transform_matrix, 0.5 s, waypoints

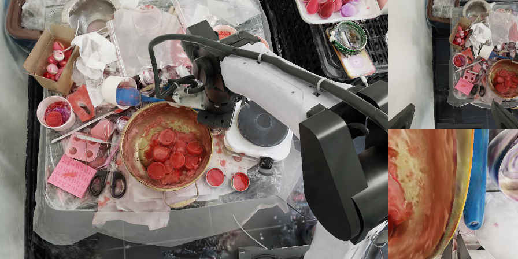R 330 -98 17, -2 -5 -100, 94 -34 -1, 4. L 277 273 317, 47 -2 -88, -1 -100 2, 92. Camera 106 6 678, 29 -8 -95, -9 -99 5
right matrix: 0.342 0.939 -0.025 0.330 0.938 -0.343 -0.048 -0.098 -0.053 -0.007 -0.999 0.017; gripper: 0.004
left matrix: 0.882 -0.006 0.471 0.277 0.004 -1.000 -0.021 0.273 0.471 0.021 -0.882 0.317; gripper: 0.092

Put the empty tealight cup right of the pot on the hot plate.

right matrix: 0.351 0.936 -0.006 0.355 0.936 -0.351 -0.038 -0.099 -0.038 0.008 -0.999 0.052; gripper: 0.000
left matrix: 0.882 -0.006 0.472 0.277 0.004 -1.000 -0.021 0.273 0.472 0.021 -0.882 0.317
